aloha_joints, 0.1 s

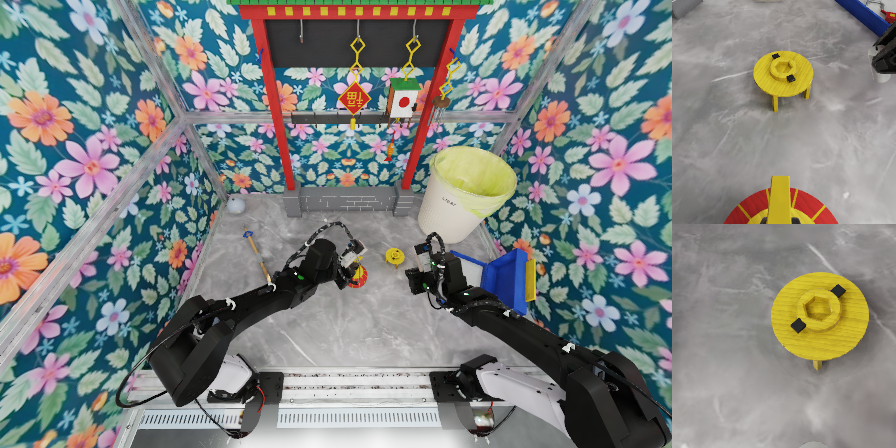R joints 19 67 30 -6 -3 7, 305 -189 93, 66 29 -69, 29 -95 -12, 15. L joints -39 87 48 9 18 11, 307 -7 144, 44 -74 -50, -86 -51 0, 5. Camera -46 62 799, 62 0 -78, 0 -100 0
[-0.677, 1.515, 0.831, 0.148, 0.313, 0.185, 0.05, 0.337, 1.163, 0.524, -0.096, -0.059, 0.119, 0.17]

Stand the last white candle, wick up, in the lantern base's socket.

[-0.677, 1.515, 0.831, 0.148, 0.313, 0.185, 0.00, 0.257, 1.275, 0.352, 0.540, -0.189, -0.048, 0.12]
